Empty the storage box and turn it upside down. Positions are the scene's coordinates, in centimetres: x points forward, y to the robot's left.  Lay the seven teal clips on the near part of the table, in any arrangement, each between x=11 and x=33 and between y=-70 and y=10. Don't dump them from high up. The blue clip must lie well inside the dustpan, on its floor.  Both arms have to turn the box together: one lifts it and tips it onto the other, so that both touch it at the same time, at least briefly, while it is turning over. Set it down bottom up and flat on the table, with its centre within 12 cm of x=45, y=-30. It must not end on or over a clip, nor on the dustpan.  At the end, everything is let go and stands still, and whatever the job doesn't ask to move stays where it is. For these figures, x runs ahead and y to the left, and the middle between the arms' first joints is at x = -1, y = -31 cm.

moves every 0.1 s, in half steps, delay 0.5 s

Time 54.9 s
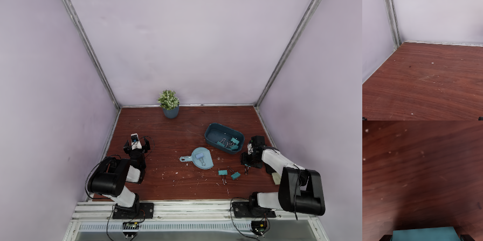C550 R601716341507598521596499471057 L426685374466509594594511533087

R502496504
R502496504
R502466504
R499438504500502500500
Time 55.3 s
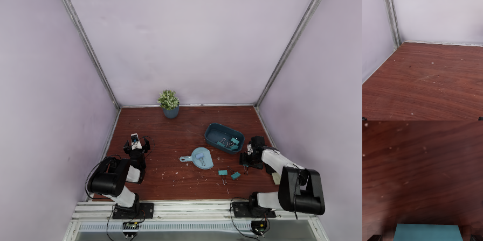C550 R601717340506598520596500471068 L426685374466509594594511533087

R491404513498504499500
R483386522497506501500
R468402522490510501500
R458424516482512502500
R439458527470520502500
R426478542466526501500
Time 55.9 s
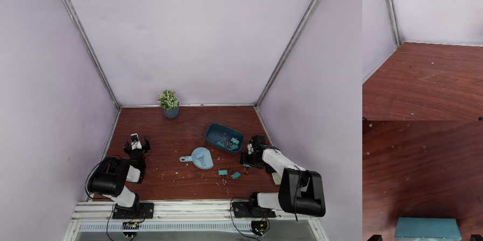C550 R601710342506598521596500471068 L426685374466509594594511533087

R418494558464532500500
R420500559467534499500
R425502558468536498500
R426504554469536496500
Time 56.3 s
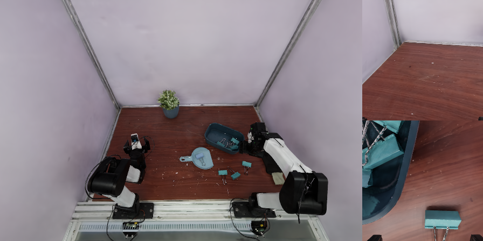C550 R594695350505598520595501470068 L426685374466509594594511533087

R430504547469532496500
R433504539469530496500
R444504523471526497500
R451504513471524497500
